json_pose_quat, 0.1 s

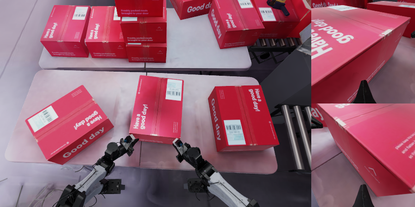R 216 -121 154, 63 59 -50, 69 -73 0, 0. L 252 102 148, 58 -75 -31, -79 -61 1, 0. Camera -17 0 1248, 42 -1 -91, -1 -100 1
{"right": {"position": [0.216, -0.121, 0.154], "rotation": [0.185, -0.804, -0.320, -0.466], "gripper": 0.000}, "left": {"position": [0.252, 0.102, 0.148], "rotation": [0.264, 0.728, -0.352, 0.526], "gripper": 0.000}}

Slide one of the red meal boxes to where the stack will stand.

{"right": {"position": [0.222, -0.127, 0.155], "rotation": [0.174, -0.806, -0.288, -0.486]}, "left": {"position": [0.250, 0.099, 0.151], "rotation": [0.269, 0.721, -0.358, 0.529]}}
